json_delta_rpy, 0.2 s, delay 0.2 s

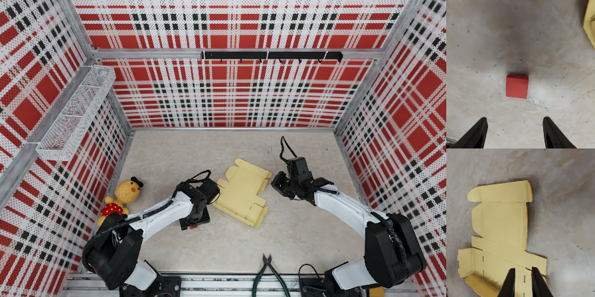R 352 -150 110, 50 32 -81, -37 -76 -53, 18. L 210 174 71, 9 12 -99, 34 -94 -8, 60. Camera -96 57 911, 62 1 -78, 1 -100 0

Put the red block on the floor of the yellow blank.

{"right": {"position": {"x": 0.3, "y": 0.1, "z": 0.2}, "rotation": {"roll": 0.1, "pitch": -0.1, "yaw": 0.0}}, "left": {"position": {"x": -1.5, "y": 4.5, "z": -0.5}, "rotation": {"roll": -0.4, "pitch": 0.2, "yaw": -1.4}}}
